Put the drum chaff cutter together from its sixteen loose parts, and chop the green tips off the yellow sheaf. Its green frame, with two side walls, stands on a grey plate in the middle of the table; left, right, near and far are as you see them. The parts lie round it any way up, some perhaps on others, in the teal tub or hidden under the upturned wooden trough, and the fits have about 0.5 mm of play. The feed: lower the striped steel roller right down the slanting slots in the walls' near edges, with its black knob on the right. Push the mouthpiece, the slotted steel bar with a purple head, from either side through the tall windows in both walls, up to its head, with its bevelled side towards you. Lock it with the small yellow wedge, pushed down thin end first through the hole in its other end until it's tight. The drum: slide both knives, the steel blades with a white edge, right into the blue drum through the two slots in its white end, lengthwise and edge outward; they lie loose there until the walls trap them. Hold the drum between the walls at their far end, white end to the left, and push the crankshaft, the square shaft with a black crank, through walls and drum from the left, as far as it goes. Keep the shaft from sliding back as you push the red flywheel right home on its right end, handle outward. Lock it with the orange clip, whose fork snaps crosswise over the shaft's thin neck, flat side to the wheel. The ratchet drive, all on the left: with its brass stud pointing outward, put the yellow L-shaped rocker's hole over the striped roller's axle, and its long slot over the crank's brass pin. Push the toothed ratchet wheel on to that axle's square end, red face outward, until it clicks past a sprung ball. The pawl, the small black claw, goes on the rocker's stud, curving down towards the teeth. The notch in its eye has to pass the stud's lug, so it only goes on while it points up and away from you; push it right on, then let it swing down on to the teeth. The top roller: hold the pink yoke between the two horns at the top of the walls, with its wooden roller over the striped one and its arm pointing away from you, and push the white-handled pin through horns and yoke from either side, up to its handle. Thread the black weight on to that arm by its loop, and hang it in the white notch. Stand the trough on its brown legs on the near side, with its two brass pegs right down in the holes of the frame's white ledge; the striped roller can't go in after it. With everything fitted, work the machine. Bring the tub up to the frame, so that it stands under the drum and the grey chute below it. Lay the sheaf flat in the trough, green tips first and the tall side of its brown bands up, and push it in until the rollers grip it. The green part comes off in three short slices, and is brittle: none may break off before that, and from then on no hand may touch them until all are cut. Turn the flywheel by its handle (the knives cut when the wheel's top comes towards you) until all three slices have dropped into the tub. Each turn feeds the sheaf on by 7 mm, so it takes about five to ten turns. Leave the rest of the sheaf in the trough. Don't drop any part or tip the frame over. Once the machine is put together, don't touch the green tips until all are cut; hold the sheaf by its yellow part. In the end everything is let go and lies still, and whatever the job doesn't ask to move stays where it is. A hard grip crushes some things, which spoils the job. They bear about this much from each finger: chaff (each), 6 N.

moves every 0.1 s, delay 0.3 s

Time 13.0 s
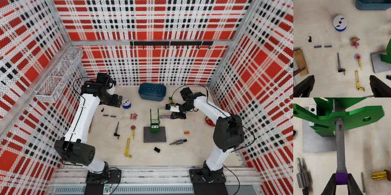C551 R543694362449586501502500600016 L450657367507591542599500483091

R501503500
R501503500
R501503500
R501503500
R501503500
R501503500
R501502500
R501502500
R501502500
R501502500
R501502500
R501502500
R501502500
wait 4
R497501500
R494501501
R494501501
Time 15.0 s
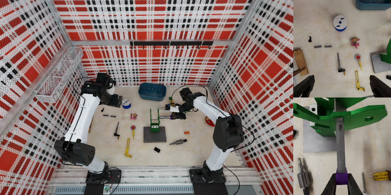C551 R543695362450587500501501600016 L450657367507591542599500483091

R492500501
R491499502
R492498503
R492497503
R492497503
